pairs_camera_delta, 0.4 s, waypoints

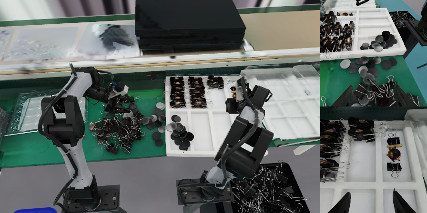R 342 -18 913, 0 -22 98, 100 -1 -1, 58. L -137 -7 854, 87 35 33, -11 82 -57, 57. Camera 877, -2 -56 -83

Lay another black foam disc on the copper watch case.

R: position x=-118 y=+19 z=-10 rotation rx=-8.7 ry=+0.9 rz=+0.8 grip=-4 | L: rotation rx=-0.1 ry=+0.0 rz=+0.0 grip=+1
